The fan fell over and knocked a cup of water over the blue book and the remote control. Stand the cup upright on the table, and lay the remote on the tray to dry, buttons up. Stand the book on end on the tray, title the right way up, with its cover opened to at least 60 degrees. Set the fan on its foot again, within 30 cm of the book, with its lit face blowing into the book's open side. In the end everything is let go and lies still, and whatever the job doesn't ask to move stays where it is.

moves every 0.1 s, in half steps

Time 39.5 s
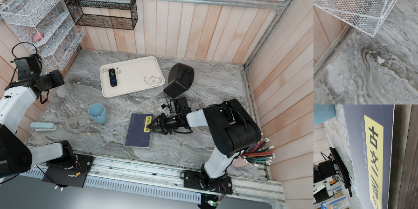C557 R490677329409542494542590486035 L377644378475564572593496536065

R470456533518502503500 L501480502511504504500
R470454533518502503500 L501480502511504504500
R472454532518504503500 L501480502511502504500
R473456530518504503500 L501480502511502504500
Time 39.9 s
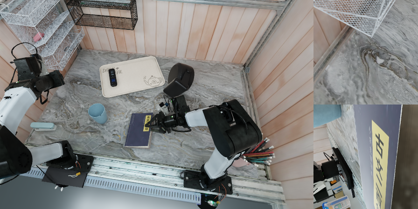C557 R488674329409542494542590487035 L378644378476563573594496535065

R478462529517504501500 L500482503510502502500
R480466530518504503500 L500488503506502500500
R483468530517504504500 L500496503
R484470527517504504500
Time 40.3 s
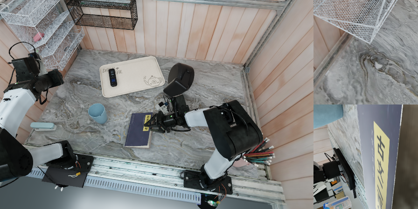C557 R487674329409542494542590487035 L377642379476560576594495534065

R484470527518504503500
R484470527518502503500
R485472526518502503500
R491478523513502502500
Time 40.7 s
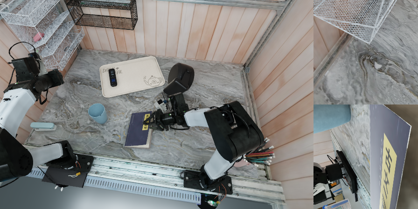C557 R485671332409541497541591492035 L378642379476560576594495534065

R496490514508502501500
R500498506
hold
hold
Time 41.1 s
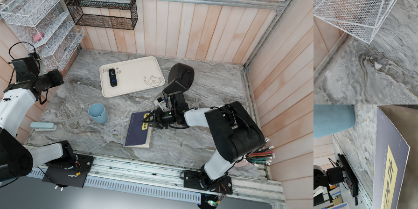C557 R485670333409541499541591494035 L378642379476560576594495534065

hold
hold
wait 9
R494504505496496495487
R489508512494490492487
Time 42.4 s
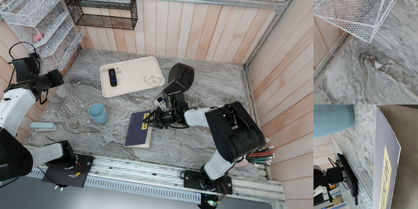C557 R485669334409542498542591494026 L378642379476561576594495534065

R480514522488484486493
R478526521486482483500
R482538510480482480500
R494538492481486484500
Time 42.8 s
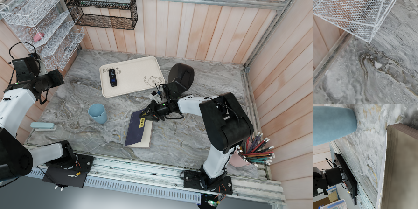C557 R480668340412546490547588496022 L378642378476561576594495534065

R498538491481488484500
R499536490483490486500
R495534497483490486500
R495532497486490486500
